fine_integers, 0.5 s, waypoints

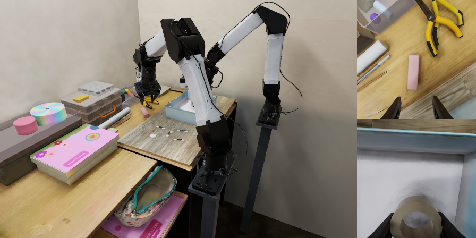R 303 -102 36, 27 5 -96, 22 -98 1, 59. L 457 79 62, 28 -12 -95, -40 -91 0, 46. Camera -251 718 489, 55 -68 -48, -77 -63 0
30255,-10240,3561,-30713,-3424,-4322,5937,45713,7877,6241,29759,-6289,4680,4637

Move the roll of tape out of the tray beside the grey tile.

33410,-10586,12071,-30590,-3428,-4605,1770,37557,6286,10739,30669,-2704,5034,4716
